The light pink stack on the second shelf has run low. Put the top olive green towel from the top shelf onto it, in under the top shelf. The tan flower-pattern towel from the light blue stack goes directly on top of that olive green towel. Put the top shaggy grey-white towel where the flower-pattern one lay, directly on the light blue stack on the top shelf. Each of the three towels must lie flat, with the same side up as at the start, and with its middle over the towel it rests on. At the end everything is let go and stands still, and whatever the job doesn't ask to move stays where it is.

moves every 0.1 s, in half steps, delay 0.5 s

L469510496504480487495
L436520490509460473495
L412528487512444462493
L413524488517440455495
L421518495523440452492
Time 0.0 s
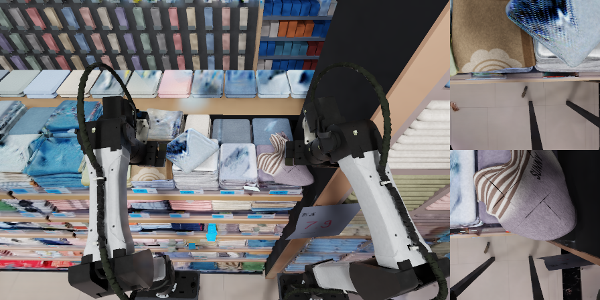C550 R557631353503588548600499496093 L444632353500589546600501498093

L423516499525440451495
L422516502525440453493
L420516503525440453495
L417522504525440451492
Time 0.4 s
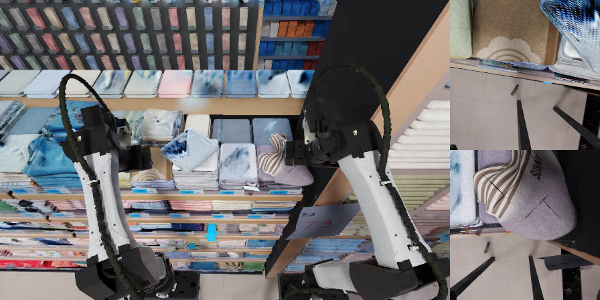C550 R557631353503588548600499496093 L430638350499588547596488525085

L412526504524438450494
L411526503524438450492
L411524501524436450495
L409524502525436451493
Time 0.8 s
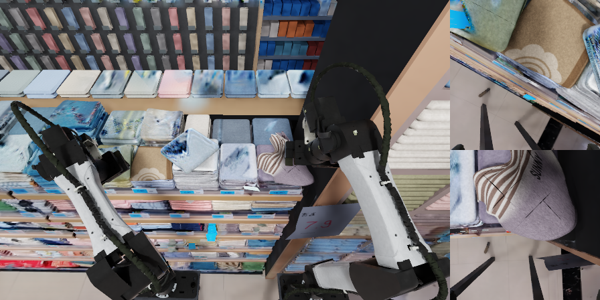C550 R557631353503588548600499496093 L415642347499584555577466554076

L408526500525436451495
L405526499524434450492
L404526497524434450495
L436514502519452463500
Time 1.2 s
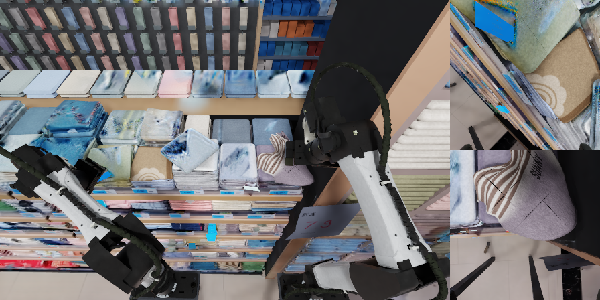C550 R557631353503588548600499496093 L400647345497579561545446572066

L465502507514472479500
L489490510511488490500
L497490508508496494500
L501494506506498495500
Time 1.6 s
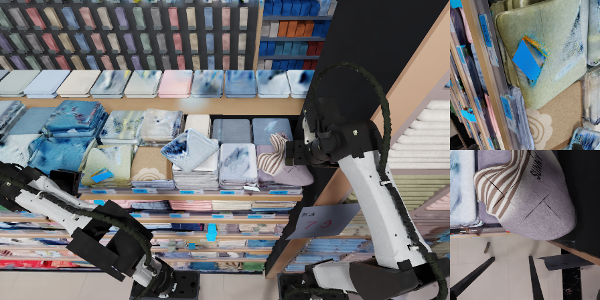C550 R557631353503588548600499496093 L384653343493575566505435575057

L501494506507500496500
L500494504
hold
hold
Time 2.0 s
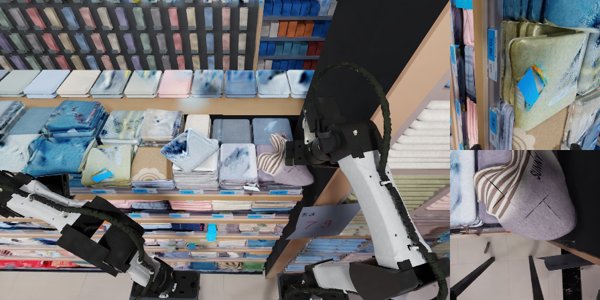C550 R557631353503588548600499496093 L380654343490573567491432573057

hold
hold
hold
hold
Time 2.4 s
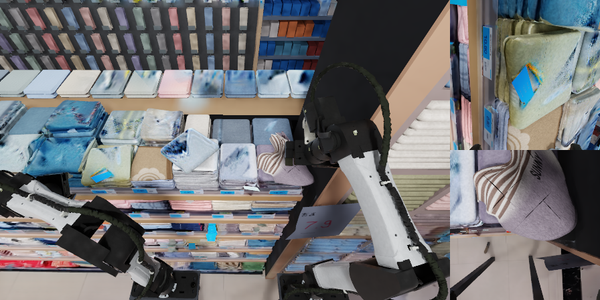C550 R557631353503588548600499496093 L380653344491572569489430571057

hold
L507522519498498501500
L516542539
L524562555497496499500
L520542544
L509532545501492506500
L507534548500490509500
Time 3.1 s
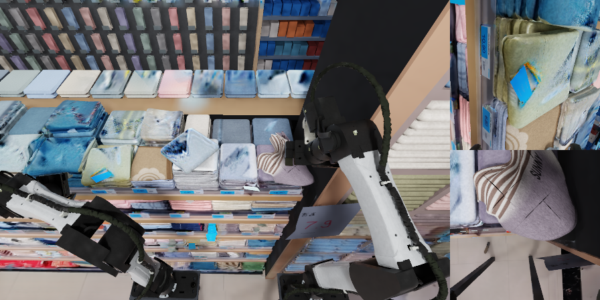C550 R557631353503588548600499496093 L380653344491571570489430570057

L516550557499490507500
L514532545499494507500
L502528539500492509500
L496528536500490509500
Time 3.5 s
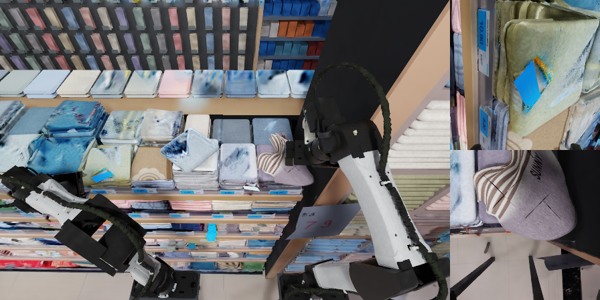C550 R557631353503588548600499496093 L384662351494572569487431571057

L500540536498492505500
L508542537496494502500
L503532528497494504500
L498526521497494504500
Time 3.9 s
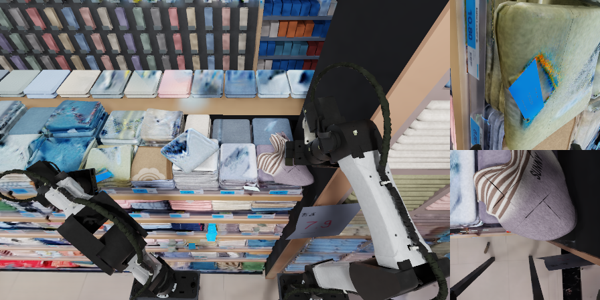C550 R557631353503588548600499496093 L388669359492572569487430571057

L497522517497494504500
L497524515
L498524514
L500526513
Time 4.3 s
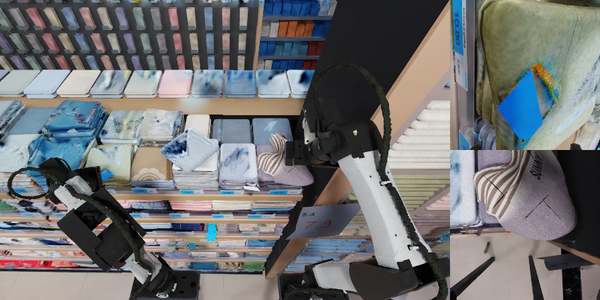C550 R557631353503588548600499496093 L388674364491572569486430570057

L502526513
L503522510
L504518507
L504516503
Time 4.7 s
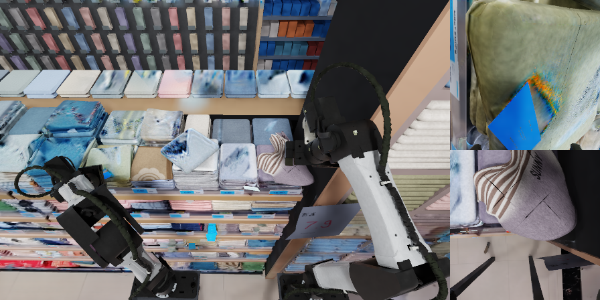C550 R557631353503588548600499496093 L388676367489571569486430570057

L505514502
L505514502
L506516499
L504512500
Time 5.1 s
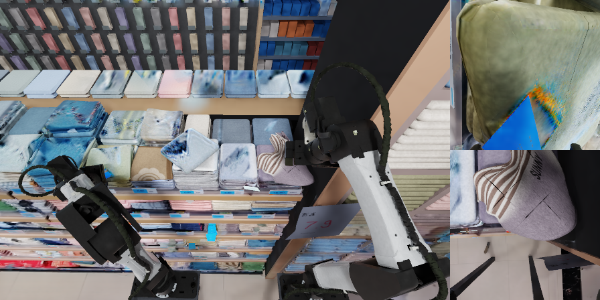C550 R557631353503588548600499496093 L387677368489571569485430570057

L504508498
L500504500
hold
hold
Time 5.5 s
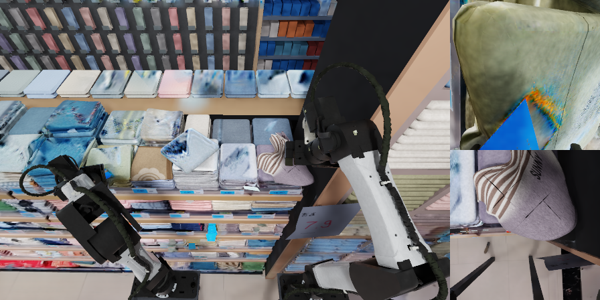C550 R557631353503588548600499496093 L387678369488572569486430570057

hold
L502506495500502500483
L503510489500502500483
L503516485502500499475
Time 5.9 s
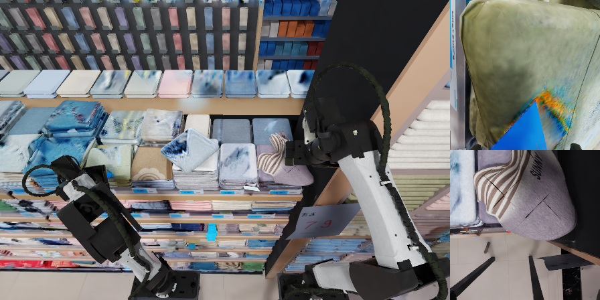C550 R557631353503588548600499496093 L388679368487572568486431571057

L504514482503502501484
L507518478499502498473
L508520476494500496478
L508518476491500496474
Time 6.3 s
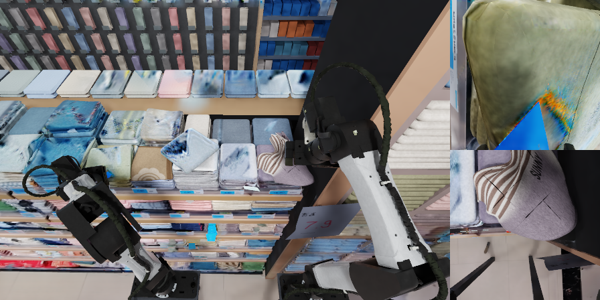C550 R557631353503588548600499496093 L388680368488573568485431571041

L508518476491500496475
L508518476491500496476
L508518476491500496476
L508518476491500496490
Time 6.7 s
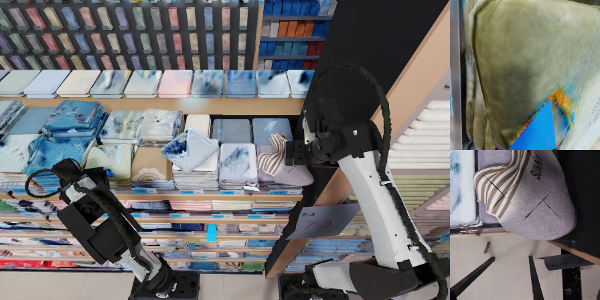C550 R557631353503588548600499496093 L388680369487569571488428568026

L509518478490498494490
L509518478490498494490
L502512479493498495490
L498510474493498495490
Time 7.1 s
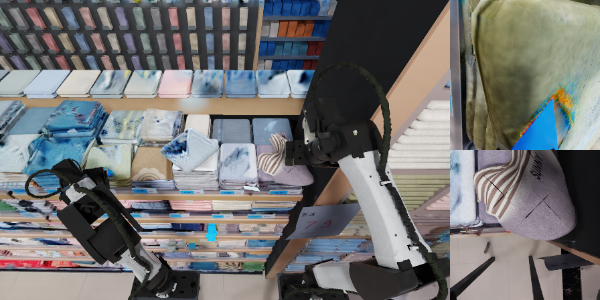C550 R557631353503588548600499496093 L388680369487569572488427568025

L493508472494504496490
L491506473494508496490
L490504476494512496490
L491504482494512496490
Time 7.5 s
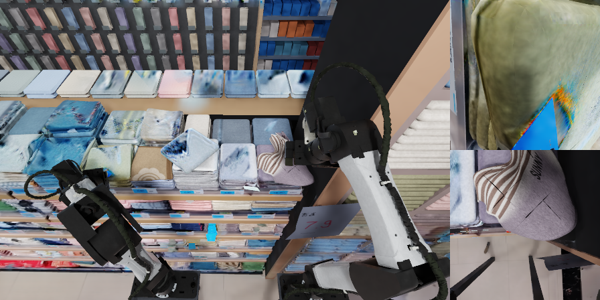C550 R557631353503588548600499496093 L388680367487569571489428568025

L490506489496518497490
L492508493499526498490
L490506494500530500490
L493504499500524500490
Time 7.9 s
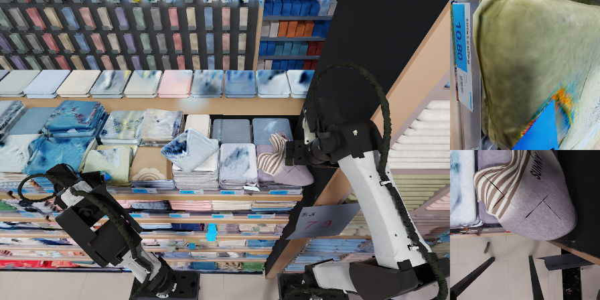C550 R557631353503588548600499496093 L387680363490570571490429569025

L497498508503518501490
L497492517506512504490
L494484523509508504490
L490480528512506505490
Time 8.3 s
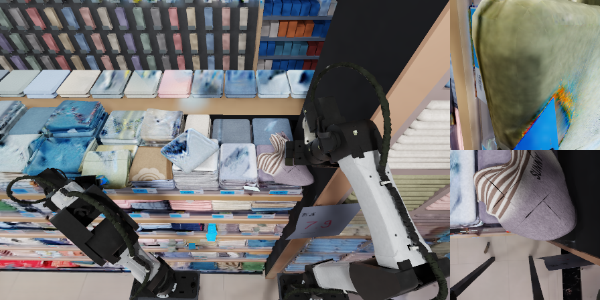C550 R557631353503588548600499496093 L386681359498572569494431572024

L488478529513506507490
L487478527513504507490
L487480522511504508490
L487484518508502507490
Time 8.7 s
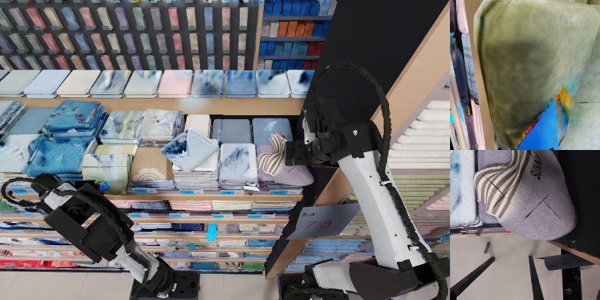C550 R557631353503588548600499496093 L387684356503575566496434575024

L489486514505502506490
L492490511505500504490
L497498504
hold
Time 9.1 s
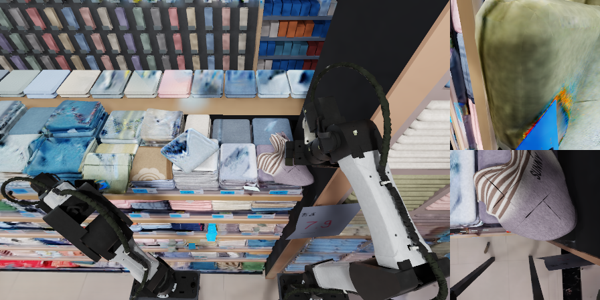C550 R557631353503588548600499496093 L386683358504574568497432574024

L503506496
L504508494
L504508494
L504508494
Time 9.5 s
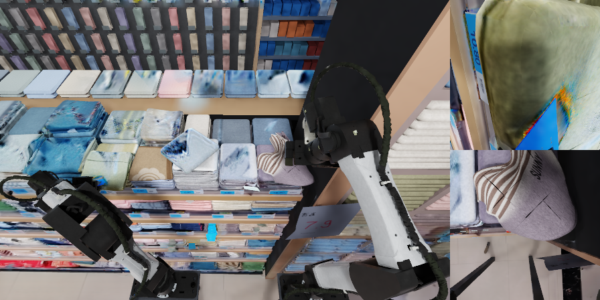C550 R557631353503588548600499496093 L384680360502571571501429571024

L504508494
L504508495
L504508495
L504506495
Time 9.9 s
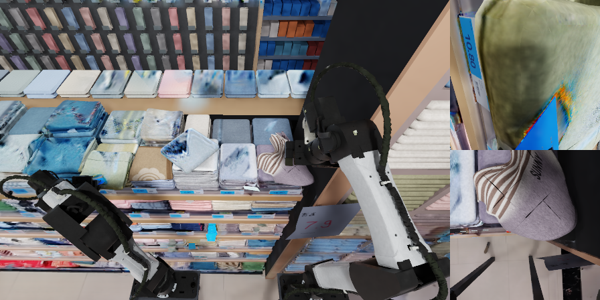C550 R557631353503588548600499496093 L384680360502570571501429570023

L504506495
L504506495
L505500502497500499514
L505492509497500499505
L504486516499500498529
L500474522503502501522
L493448504506500504516
L489424483507500505500
L514418470508500507500
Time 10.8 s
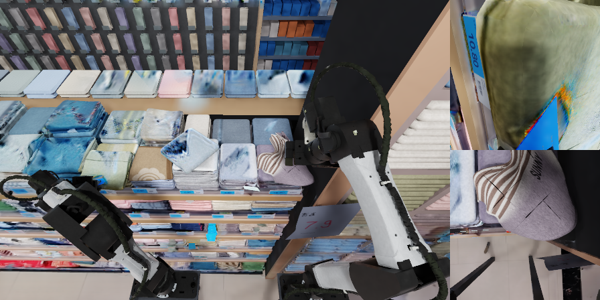C550 R557631353503588548600499496093 L385681360502573569499431573032

L538412465509500509500
L550418470512500510500
L564438472509500509500
L570456475506500504500
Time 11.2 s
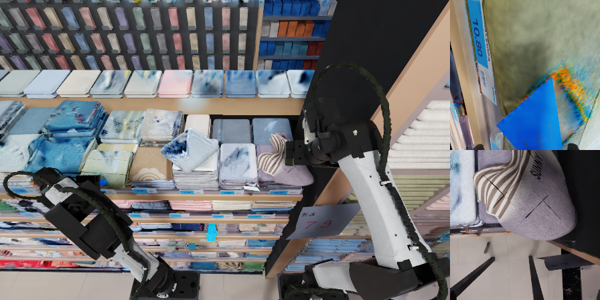C550 R557631353503588548600499496093 L387681360505575566497434575055

L578460476506498504500
L555458485507498505500
L555456485507496505495
L559458483507496505495
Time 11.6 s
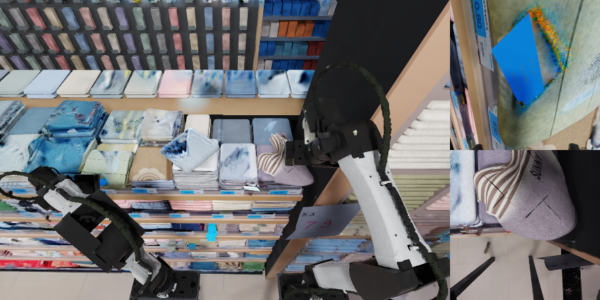C550 R557631353503588548600499496093 L394672354502574567498433574055

L572462479506496504500
L557462484506496504500
L546464488506496504500
L537470490505496502500
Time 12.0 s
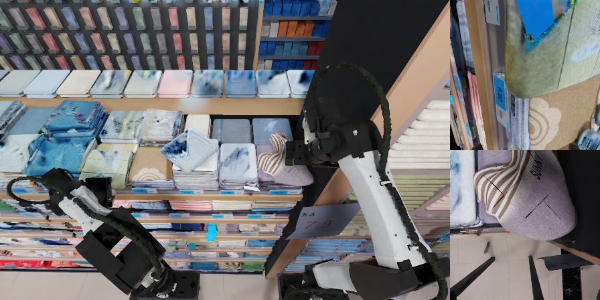C550 R557631353503588548600499496093 L405669350501574567498433574054

L538474487505496502500
L533472490505498502500
L526472493508498503500
L521476496508498503500
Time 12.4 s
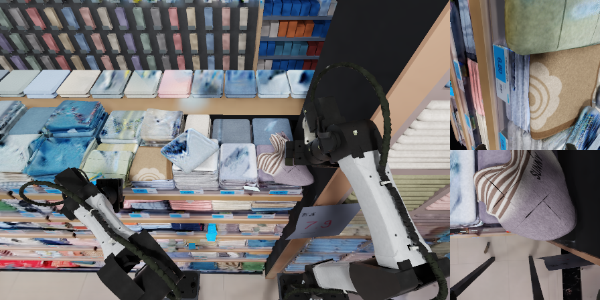C550 R557631353503588548600499496093 L416665347500574567498433574051

L517478498508498503500
L517476498508498503500
L515476499509498504500
L515476499509500504500
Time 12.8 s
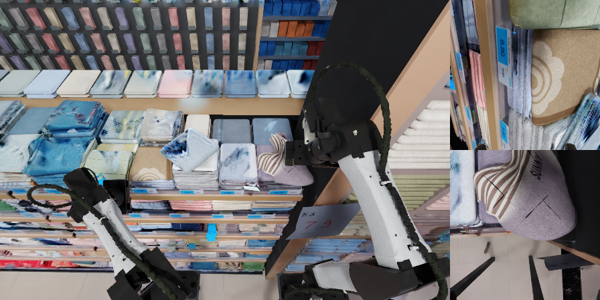C550 R557631353503588548600499496093 L422664345500575566497434575051

L512476501509500504500
L505476504509500504500
L500478504508500503500
L498478505509500504500
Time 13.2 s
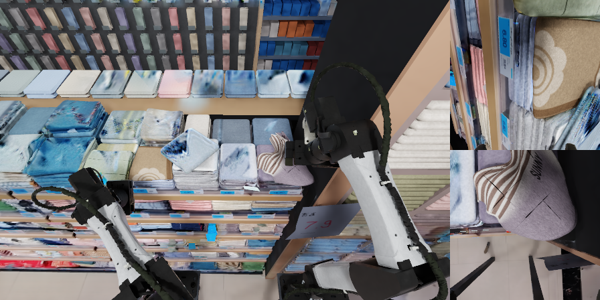C550 R557631353503588548600499496093 L425664344499575566496434575051

L498478505509502504500
L499478507509502504500
L499478507509502504500
L499480507509500504500
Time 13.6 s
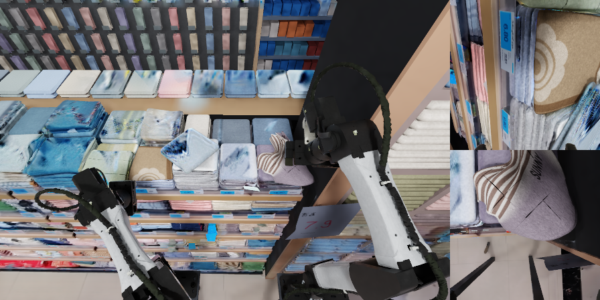C550 R557631353503588548600499496093 L426663343499576565495435576051

L497482508508500503500
L497486508505502502500
L496490506
L498492505
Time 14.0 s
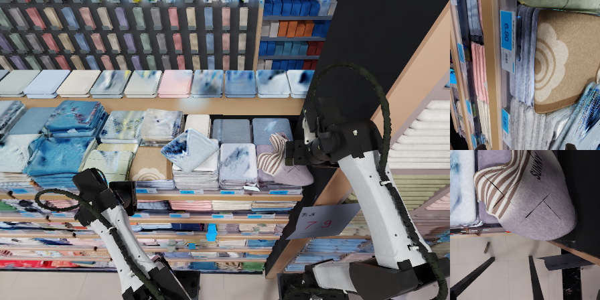C550 R557631353503588548600499496093 L426663343499575566495434575051

L497496504
hold
hold
hold
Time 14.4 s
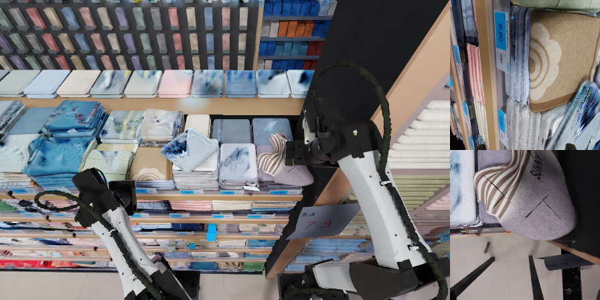C550 R557631353503588548600499496093 L427661344498574568496432574051

hold
hold
hold
hold
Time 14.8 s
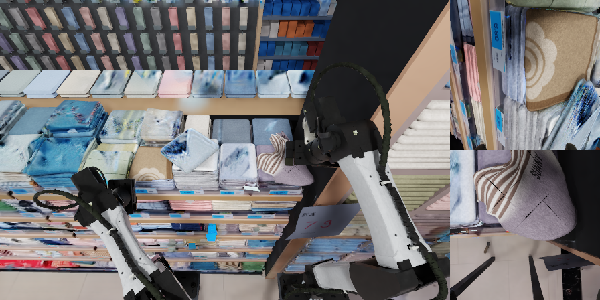C550 R557631353503588548600499496093 L426661344499573568496432573051

L501518524
L503534550498498501500
L504548570
L500562574495492498500
L493562573496488500500
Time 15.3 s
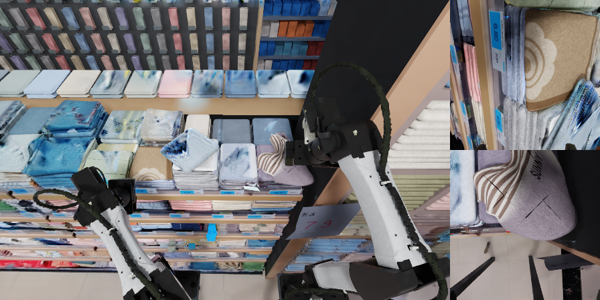C550 R557631353503588548600499496093 L426661344499573568497432573051

L489556575496486502500
L491534552502488504500
L490534546501488502500
L489534539501488502500
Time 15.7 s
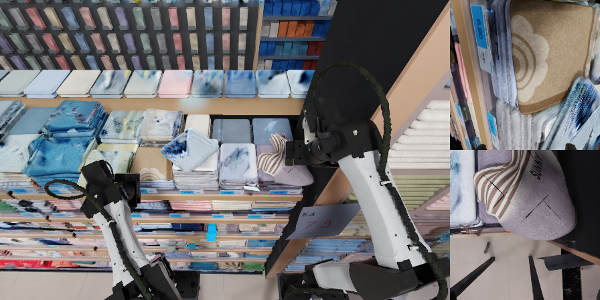C550 R557631353503588548600499496093 L429666353502574567500433574051

L496542540496490502500
L498540535496492500500
L498530526498492501500
L495522521499492503500
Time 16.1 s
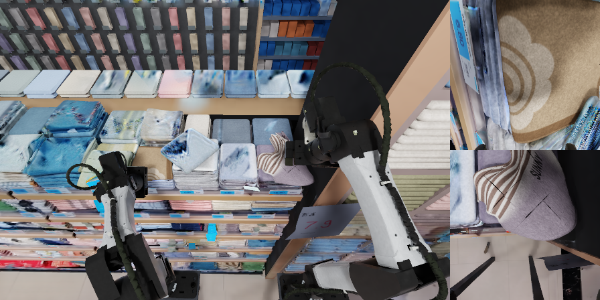C550 R557631353503588548600499496093 L428672363501574567499433574051

L495520516499492503500
L496522513498492501500
L495524512498494501500
L497524511498494501500
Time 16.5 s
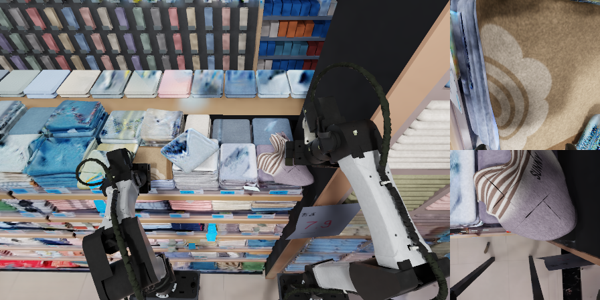C550 R557631353503588548600499496093 L428677369500576566498435576051

L499524512
L501522506497494499500
L501518502497494499500
L499516498497494499500
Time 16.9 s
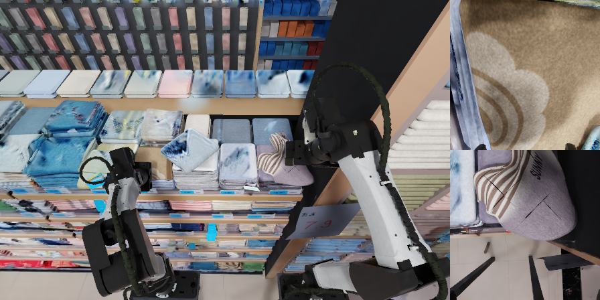C550 R557631353503588548600499496093 L428679372499575566498434575051

L500514496496494500500
L502516495496496500500
L501518493496496500500
L501516493496496500500
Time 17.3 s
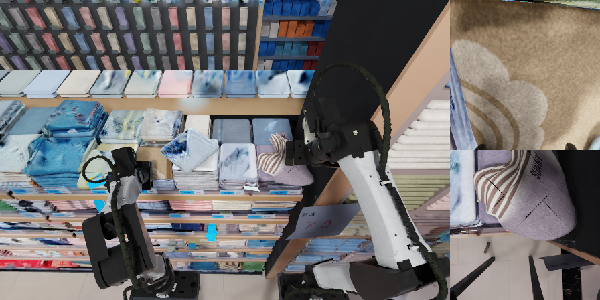C550 R557631353503588548600499496093 L428680374499575567498433574051

L501514493
L502510495
L501506497
L501504497
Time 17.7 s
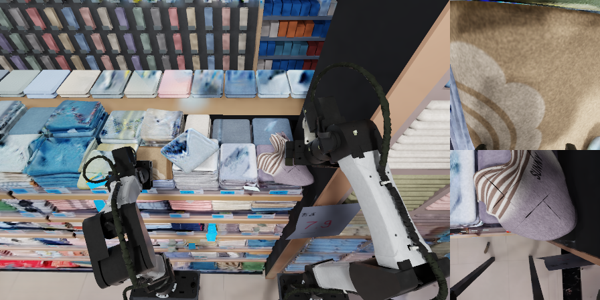C550 R557631353503588548600499496093 L428680375498574567498433574051

hold
hold
hold
hold
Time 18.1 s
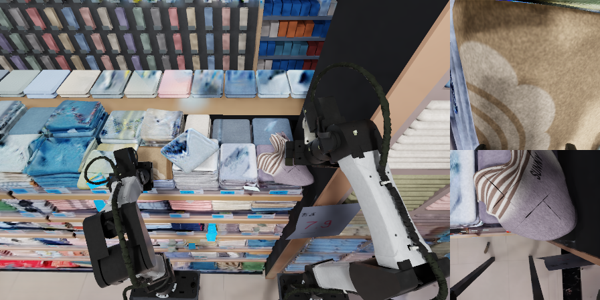C550 R557631353503588548600499496093 L428682374497575566496434575051

L500504496500500500484
L500508491500500500484
L500512487500500500478
L499510485502500499485
L501508484499500498477
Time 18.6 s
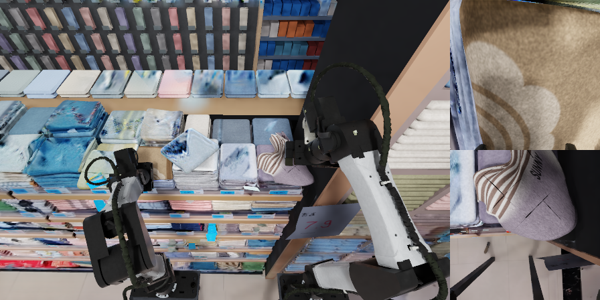C550 R557631353503588548600499496093 L428682374497576565496435576051

L504510482496502497484
L504510482494502496486
L504512482494500496488
L503512480494500496488
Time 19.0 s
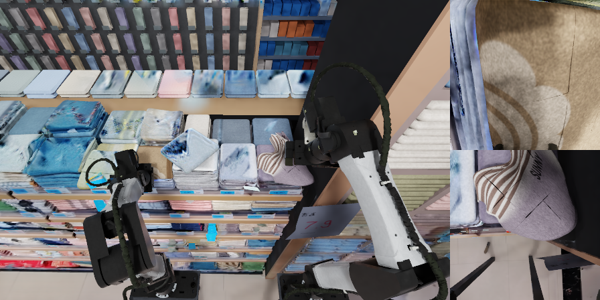C550 R557631353503588548600499496093 L428683374496575567497433574022

L503512480494500496488
L503512483492500497490
L503512485492500497490
L502512486492500497490
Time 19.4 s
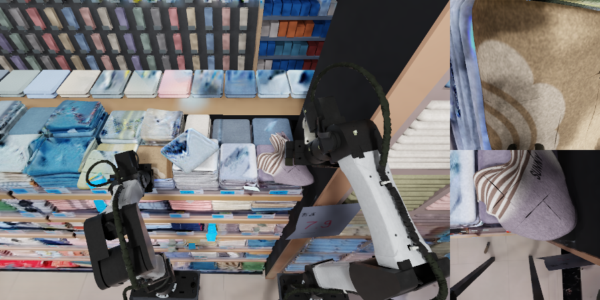C550 R557631353503588548600499496093 L428683374496573568497432573013

L503482489494500496490
L506450495
L507418501497502499490
L505390511505502502490
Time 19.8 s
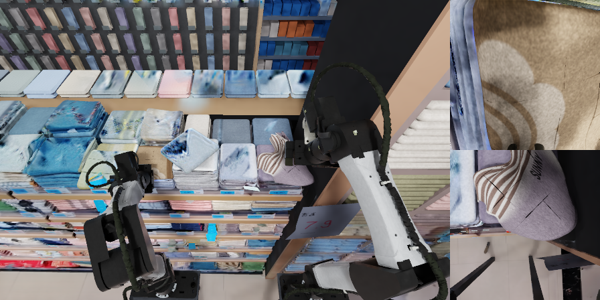C550 R557631353503588548600499496093 L428683373496573568497432573013

L502362526521506505490
L499346532532508506490
L500342536537510506492
L499342538539512505492
